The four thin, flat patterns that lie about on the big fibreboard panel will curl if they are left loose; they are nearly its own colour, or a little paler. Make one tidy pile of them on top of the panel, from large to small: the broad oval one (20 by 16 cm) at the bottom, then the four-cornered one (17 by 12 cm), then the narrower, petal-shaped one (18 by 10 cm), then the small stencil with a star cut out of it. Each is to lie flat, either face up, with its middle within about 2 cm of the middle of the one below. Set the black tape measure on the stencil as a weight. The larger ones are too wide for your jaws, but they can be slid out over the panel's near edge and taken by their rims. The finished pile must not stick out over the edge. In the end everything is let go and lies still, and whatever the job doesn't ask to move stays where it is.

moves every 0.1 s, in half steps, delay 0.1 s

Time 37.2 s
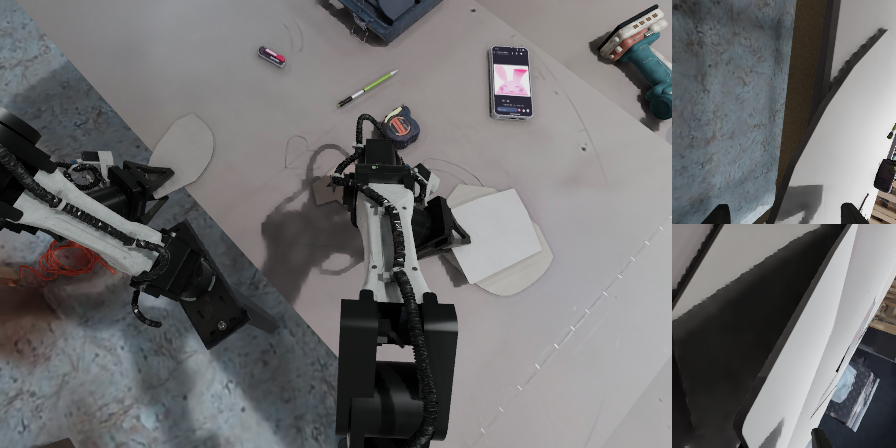C572 R548667296582557491557419514028 L422675328553561559542420543053

R464510496506502499500 L518426506501498488488
R457498491 L522416511501498488488
R461474486 L529412521499498487488
R465454477496504502500 L536410529501496486488
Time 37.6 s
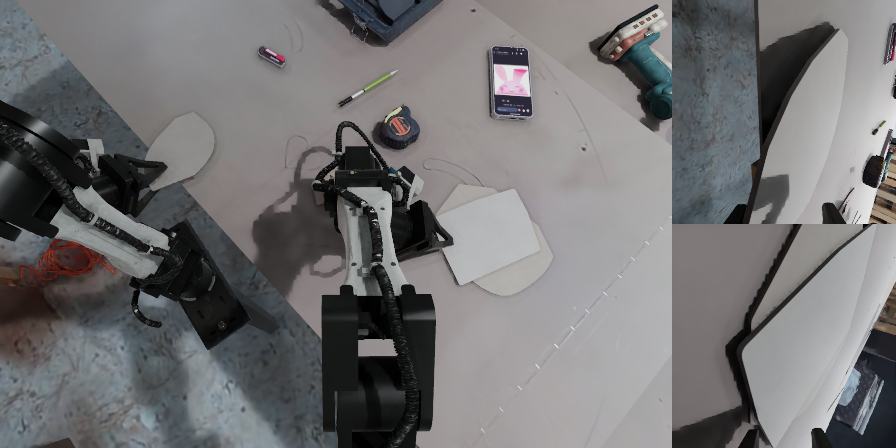C572 R541668297582556494557418511028 L424664329552561559544421542034

R501432451504514515507 L536426529499496484488
R532412432515522531507 L530442527497494483488
R572394394533532551516 L520464517497492483489
R604388370546540566513 L509478511498494486494
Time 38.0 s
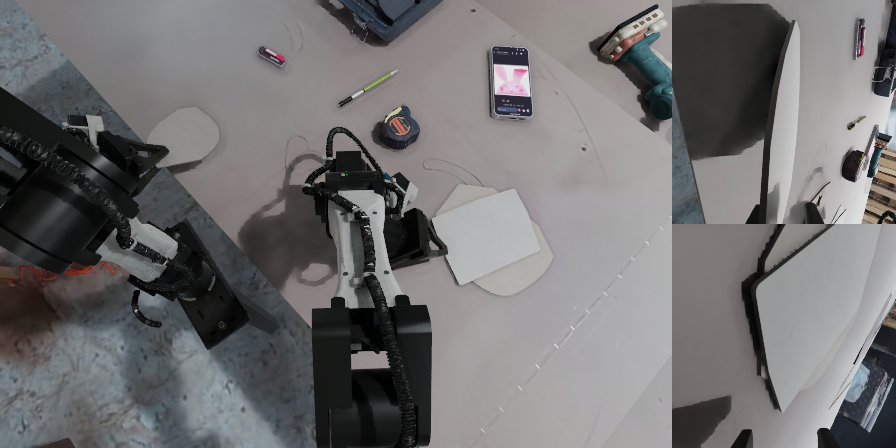C572 R542662287575565489566425505040 L428656333554560559543420543016

R603400367563534570518 L503484507500494490491
R581420381574524568512 L501486508501496491492
R549434398583508560518 L500486507503498492494
R531436416591498551512 L500486507504498495500
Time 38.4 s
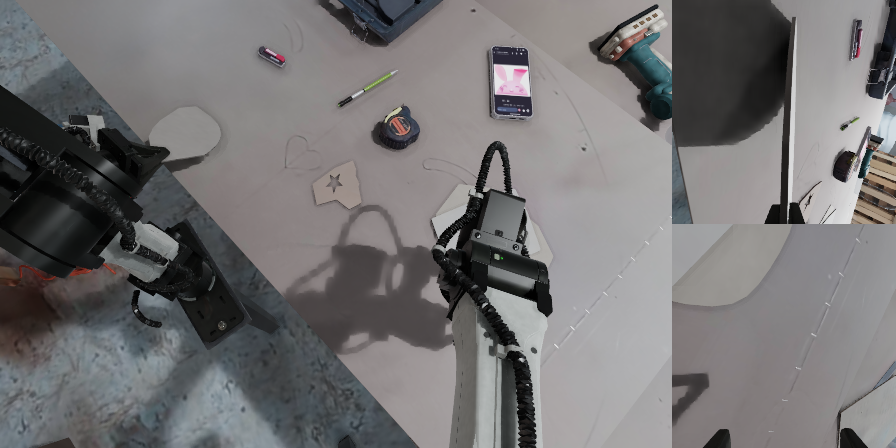C572 R561647258548588496581454465063 L429655333555559559539419544003

R520428431597490536518 L498492506
R517418436602486522512 L499498504
R506414450600478505516 L500498503
R499412460593474494511
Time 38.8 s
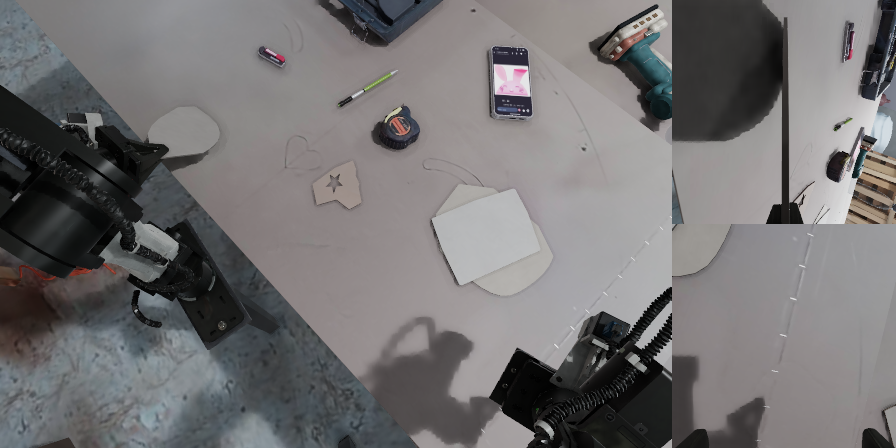C572 R566639238536588532581488443085 L429654334555558560538419544003

R494422488575470485509 L502486501
R493430507558470481500 L506474502502502501500
R491444526540470482500 L541454498499512502500
R492454529527476483500 L574438494496522502500
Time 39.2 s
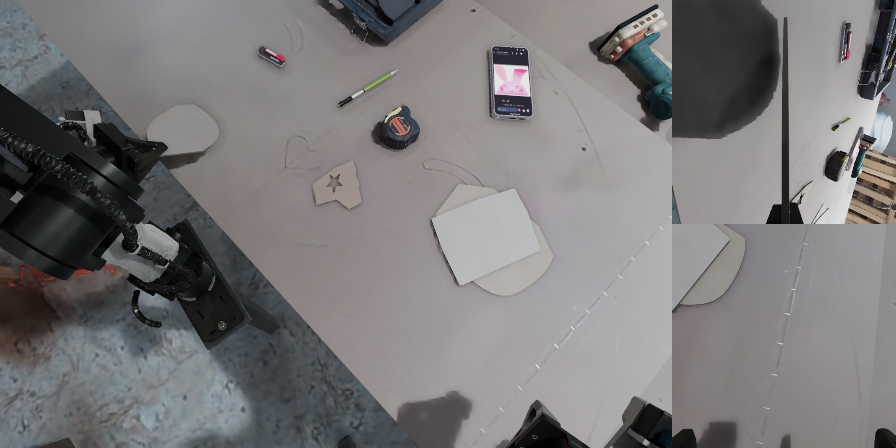C572 R566634232534576555583502445093 L430651334555559559540419543003

R495458524520482482500 L613440488492530501500
R499462519517486483500 L629448482487532501500
R499464514516488485500 L630464478484528501500
R502464514515490483500 L620476481483522503500
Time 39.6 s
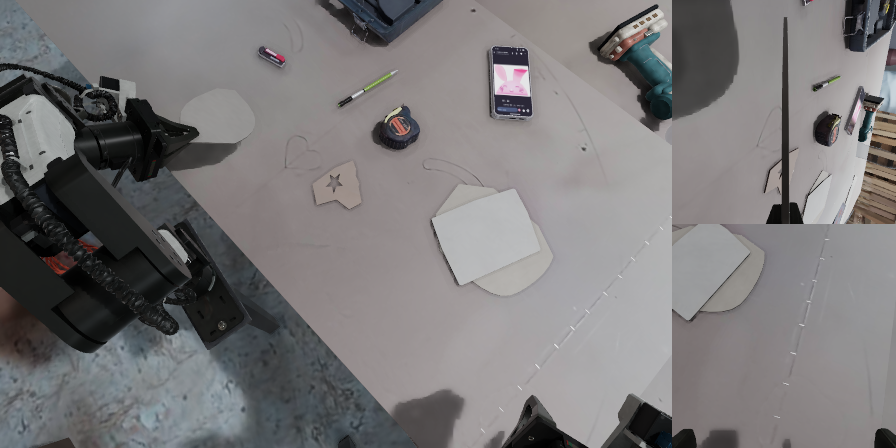C572 R565633234533573560586503448093 L452640333566560545552420530003

R502468511512492487500 L604488486484514505500
R501480508507494490500 L594496496489508509500
R501492506 L587502506495502511500
L584506514499500512500
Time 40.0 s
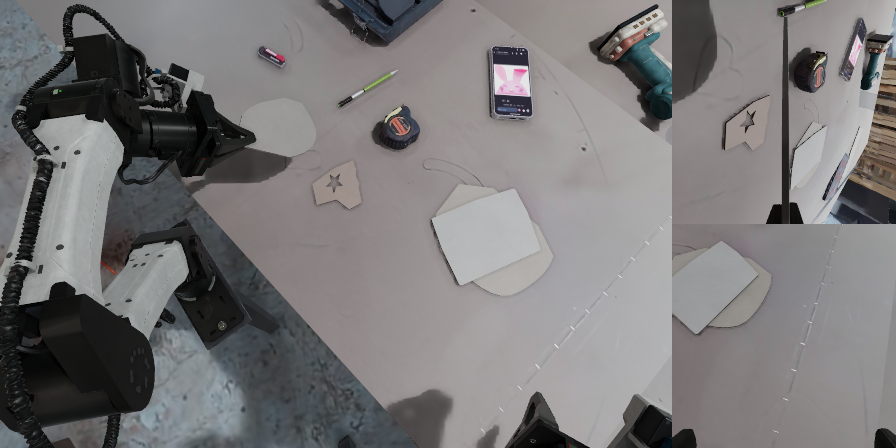C572 R566629236535568565588500452093 L473635326574562526557422525003

L590510518502498511500
L597508526507496510500
L615508522513498507500
L630508525515496503500
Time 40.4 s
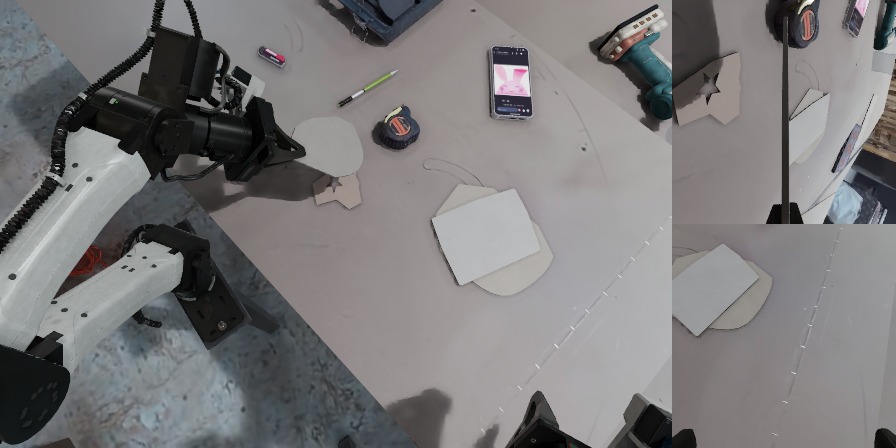C572 R566629236535567565588500452093 L492635319575565513563425518003

L650510517517498500500
L665504513522498494500
L678494503525500483500
L692474498527500473500
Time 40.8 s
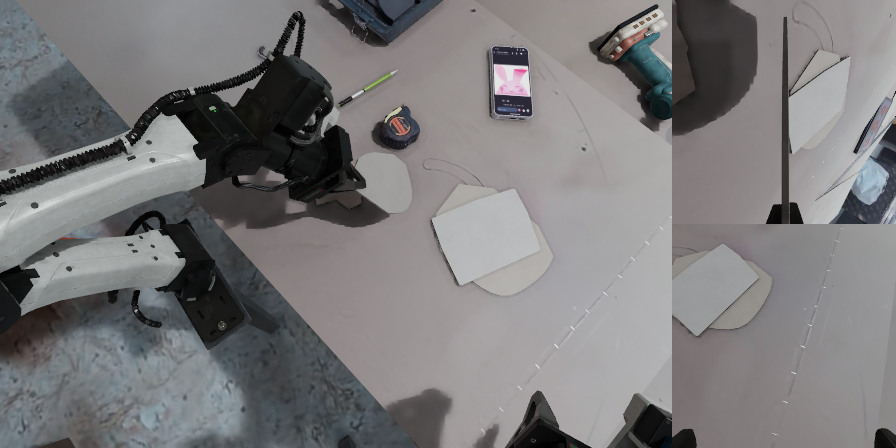C572 R566629236535567565588500452093 L514644309569572498572431511003

L700476479525502466500
L701484460520506462500
L675492463517502463500
L651494476514498463500
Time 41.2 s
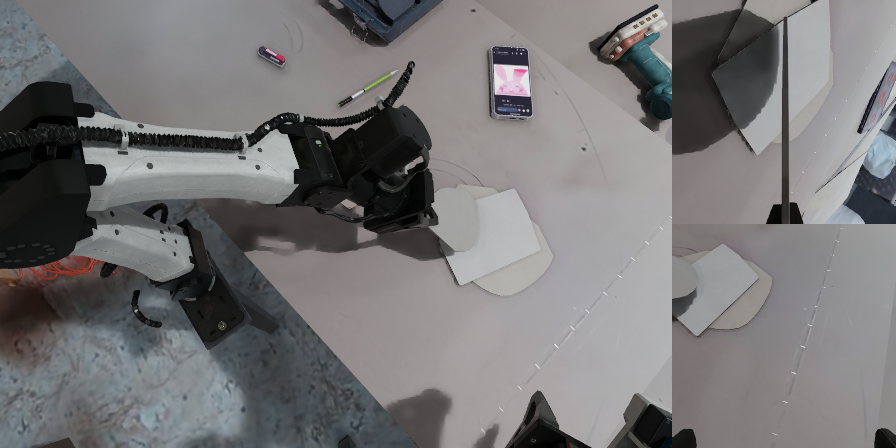C572 R566629236535567565588500452094 L540649295572569488569428500003

L608488504515492466500
L576492521513488472500
L549486531512486477500
L538484533512486479500
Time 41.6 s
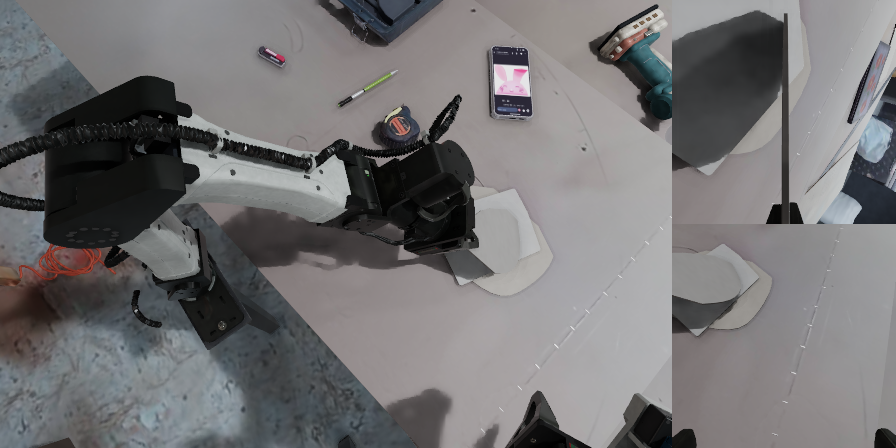C572 R566629236535567565588500452094 L551651292576563486564423499003

L532482531513486482500
L531482529515488483500
L528482530513488485500
L526484529513488485500
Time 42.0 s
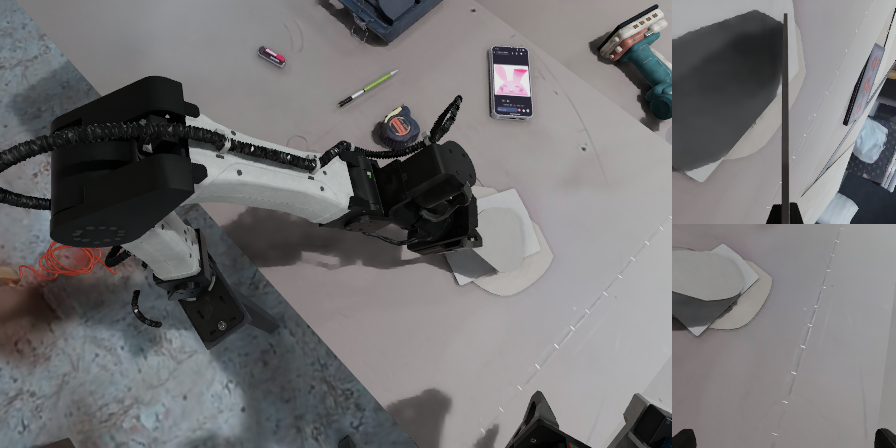C572 R566629236535567565588500452094 L551651292577562487563422499003

L526482526513490485500
L522480521511492485500
L517482515507494487500
L511486508504498491500
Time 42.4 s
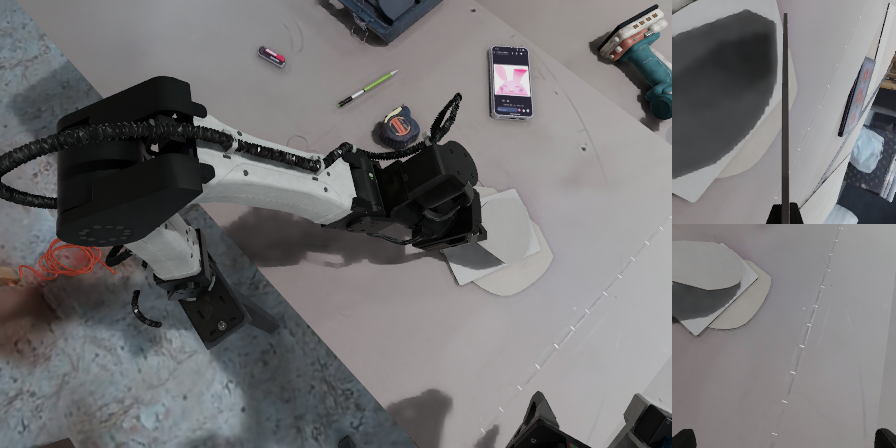C572 R566629236536567565588500452094 L554650295580559493560420498003

L506492502
hold
L498504499
L497504498
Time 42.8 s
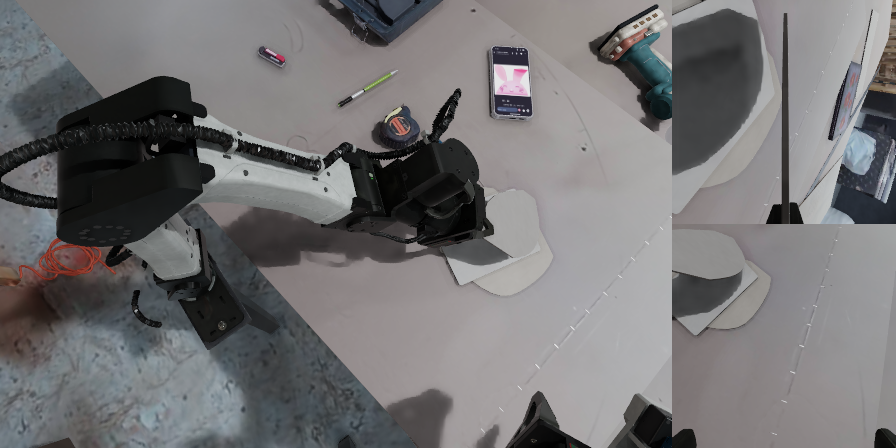C572 R566629236536567565588500452094 L555648296582557495557418498003

L497504498
L497504498
L497504498
L497504498
L497504498
L497504498
L497504498
L496512502
L494518508
L493528513
L495532511
L496528512
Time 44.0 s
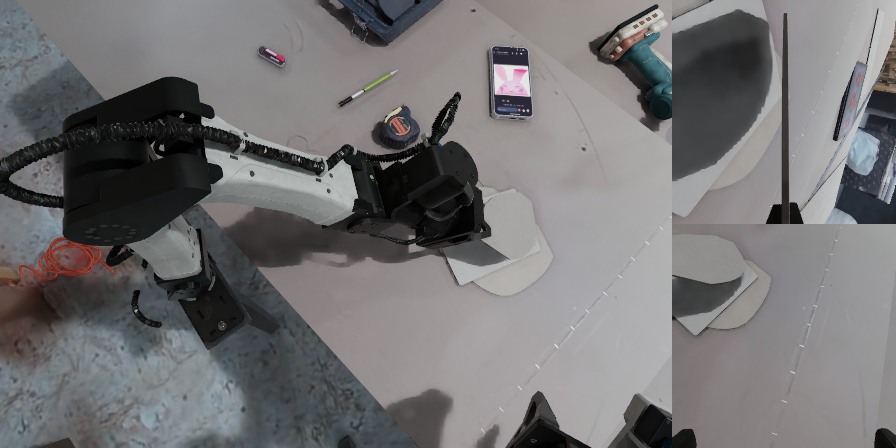C572 R566629236536567565588500452094 L554652296581559494559419497003

L500520510
L500508507
L496506505
L495506504498500499525
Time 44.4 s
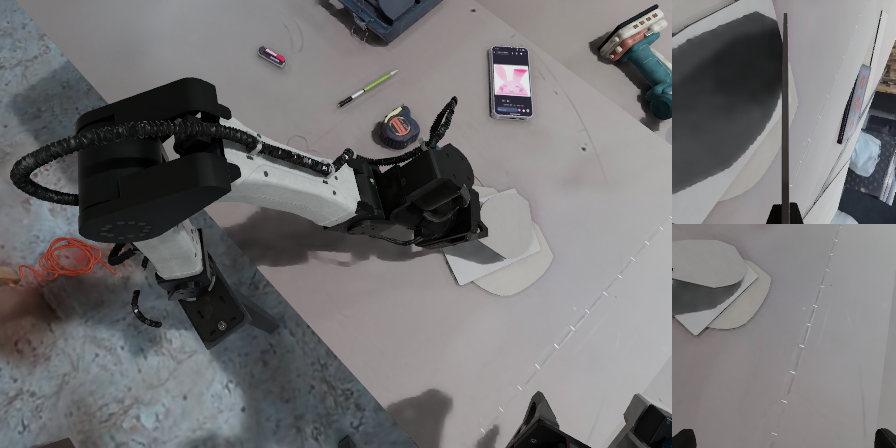C572 R566629236536567565588500452094 L555654297581558495558419497003

L495506504497500500525
L496506505497500500515
L496504505
L495504504
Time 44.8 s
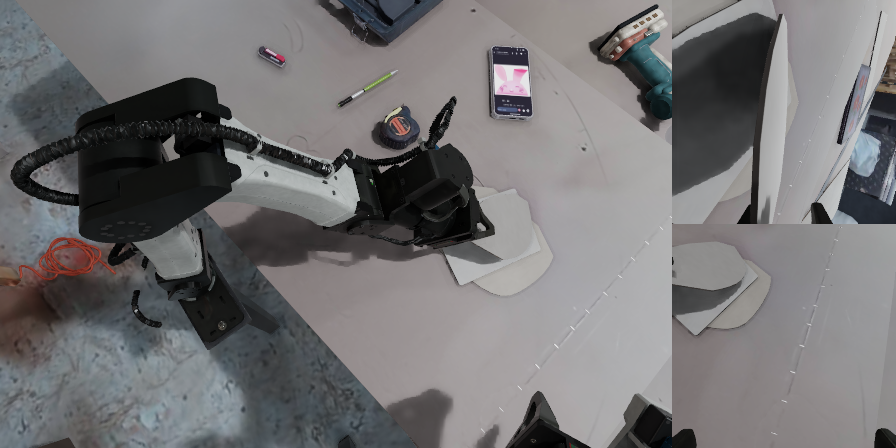C572 R566629236536568565588500452094 L555654297581558495558419497027

L497504500
L493512500
L488520499
L479542502
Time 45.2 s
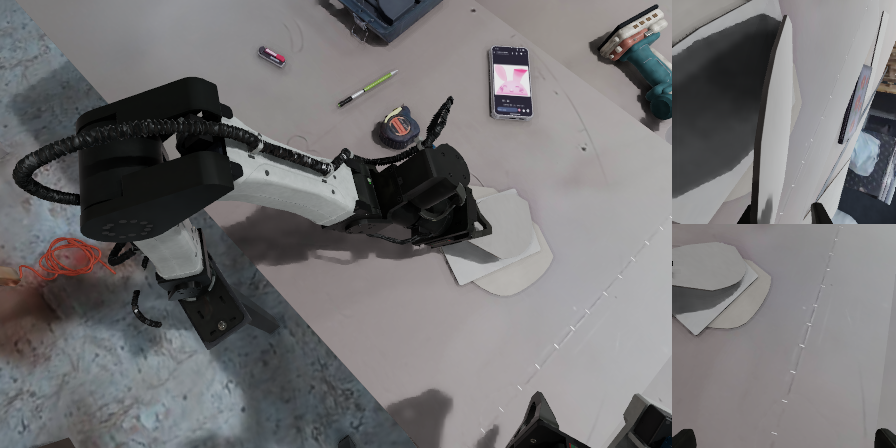C572 R566629236536568565588500452094 L553656297581558494558419498027

L474556501
L473558503
L479550502502502494500
L479522505504502491500
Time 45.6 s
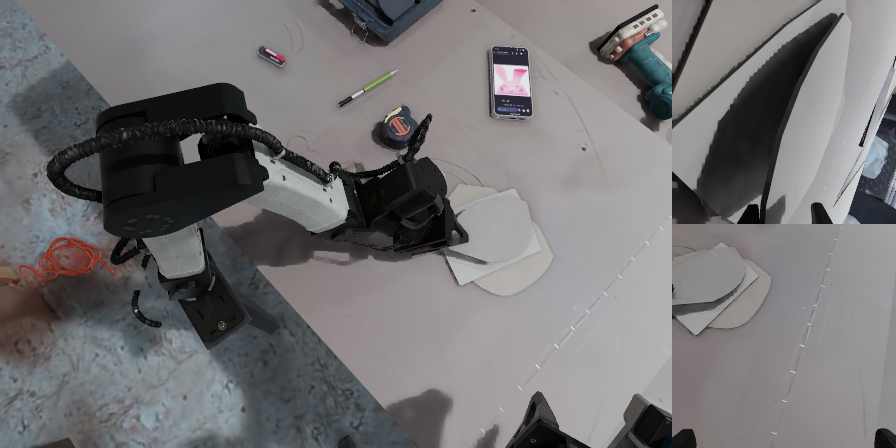C572 R566629236536568565588500452094 L547668297579561494562421499027

L479500505504502491500
L472488504504500491500
L462486505
L453468503
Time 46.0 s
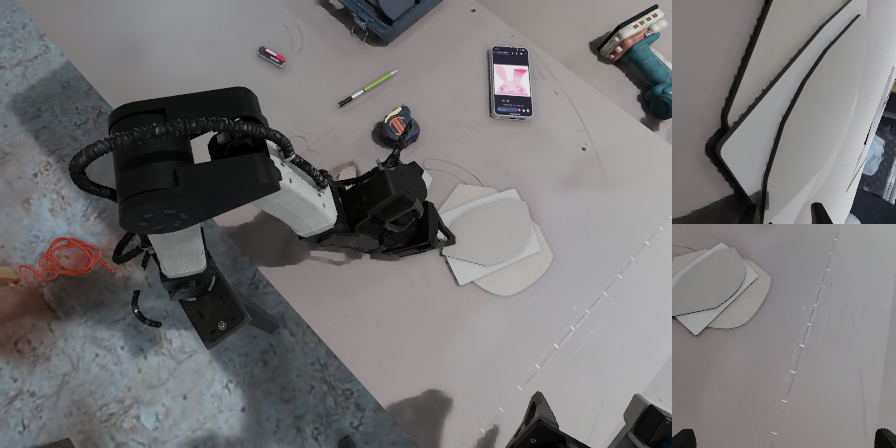C572 R566629236536568565588500452094 L542671298580560494560420498027

L462440505
L460424508506510502505
L452428512511518513505
L436450518516532529511
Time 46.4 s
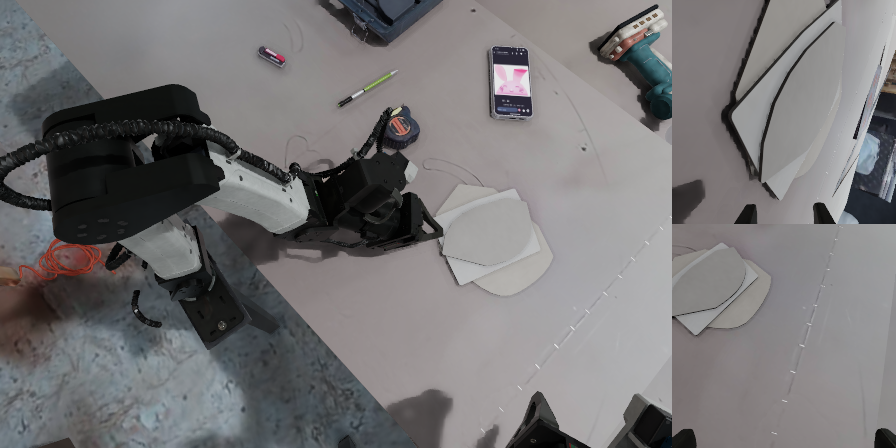C572 R566629236536568565588500452094 L536661300582557495557418495032

L427460519522544538509
L416470521528556547515
L401478517530566554510
L388488515533574561517
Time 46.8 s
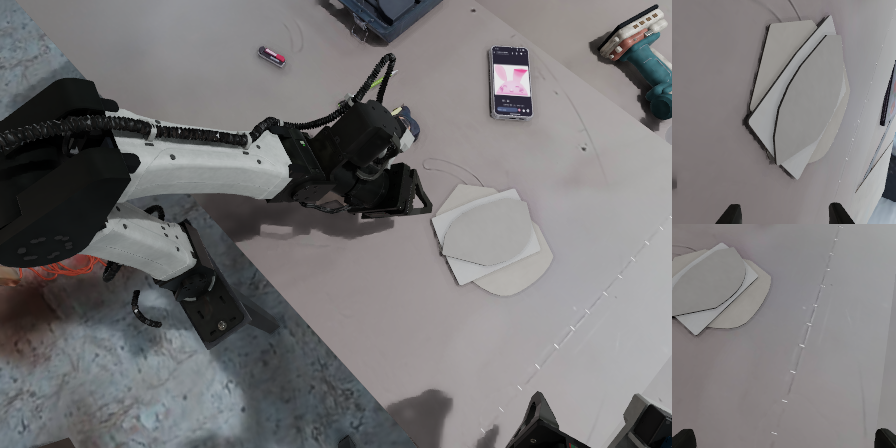C572 R566629236536568565588500452094 L528654309570571491567431472050

L375494516534580566512
L365508516534584572518
L356524519537584576513
L351536525538582577519
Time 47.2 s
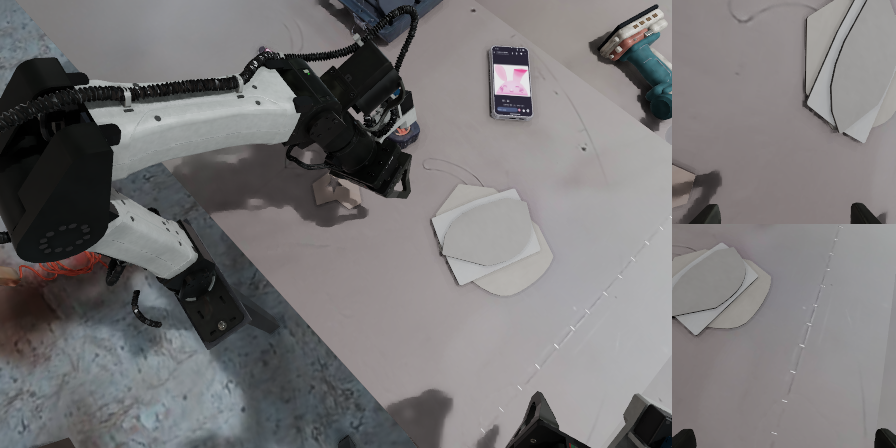C572 R566629236536568565588500452094 L515653316545589487565458437074

L352540531541582576512
L372540531535572567512
L392538530531562559507
L419532523523542544505
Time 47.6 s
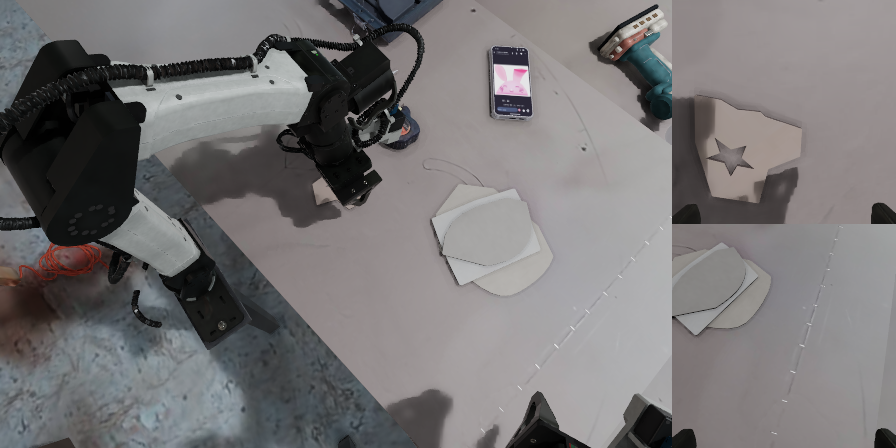C572 R566629236536568565588500452094 L501660322515599495546489412092

L435532512513528534500
L447522501506516526500
L460512501503508520500
L470502501504504515500
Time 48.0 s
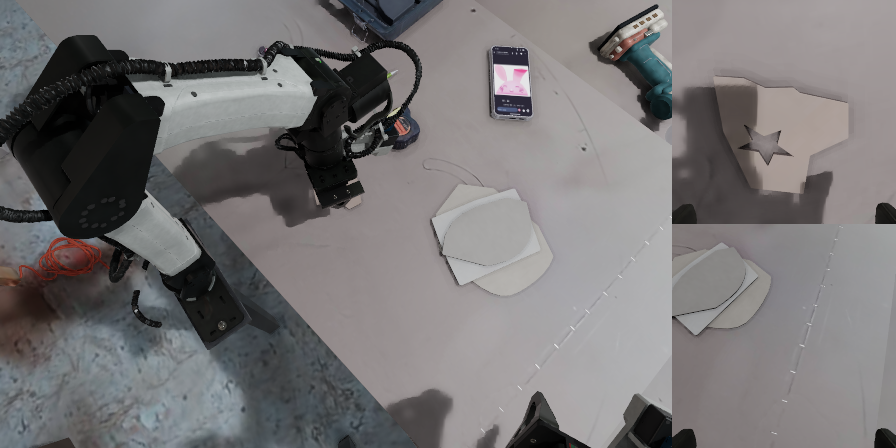C572 R566629236536568565588500452094 L496664323506600499536496407093

L472500497502502514500
L471500496499500514500
L470500493499500514500
L473500493498500513500
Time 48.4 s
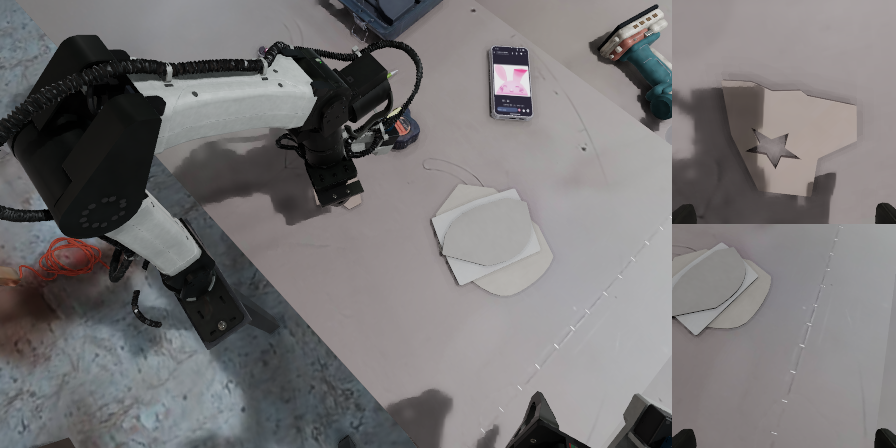C572 R566629236536568565588500452094 L495664324506600501536499407093

L475500490497500510500
L481500492497500508500
L487500493498500506500
L495498496
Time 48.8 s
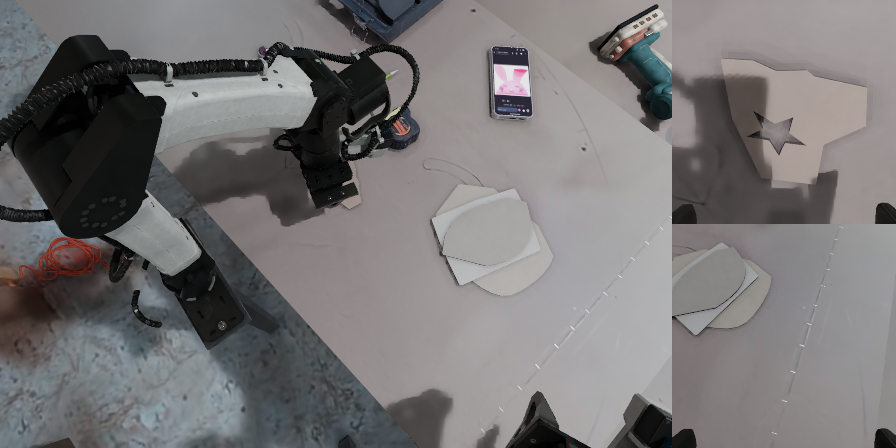C572 R566629236536568565588500452094 L493664323501600500536500407093

hold
hold
L504498501
L504498501
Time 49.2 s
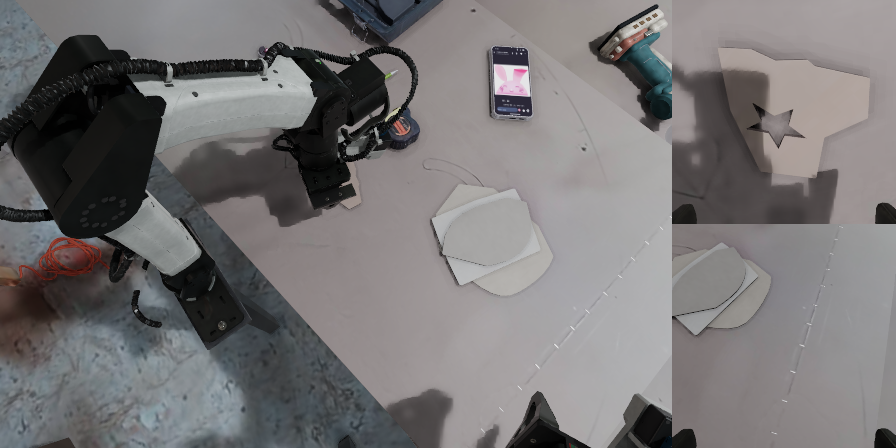C572 R566629236535568565588500452094 L492664323500600500536500407093

L504498501
L504498501
L504498501
L504498501
L504498501
L504498501
L502508501501500498494
L500518500501500498494
L499530502501498498488
L499540502501500498488
L503542502501500498492
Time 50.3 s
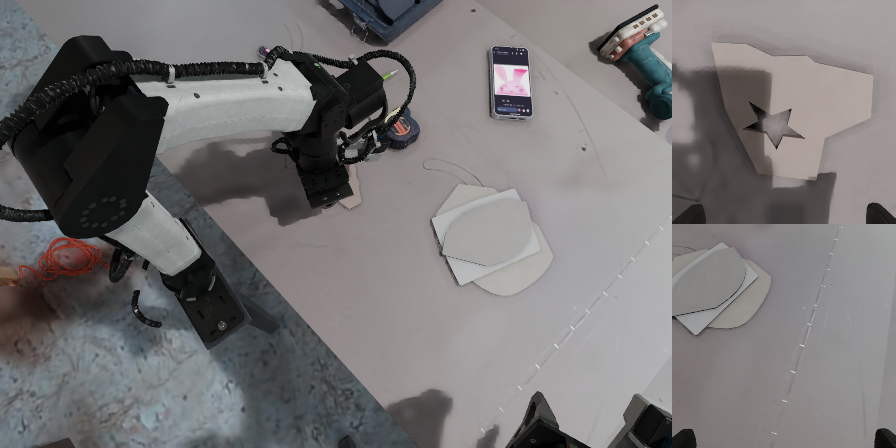C572 R566629236535568565588500452094 L491666322499600499536500407078

L506542505
L508538506
L508534506
L506530505
